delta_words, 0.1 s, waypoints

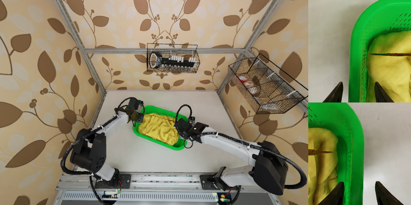R 223 705 298, 20 89 41, 94 -6 -33, 50. L -116 697 428, 16 88 45, 94 1 -35, 50. Camera 792, -1 77 63, 100 1 0

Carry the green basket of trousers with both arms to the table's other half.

R left 3 down 1 away 8 tipaway 3 cw 2 tipleft 2 open 1 L left 1 down 8 away 2 cw 1 tipright 1 open 1
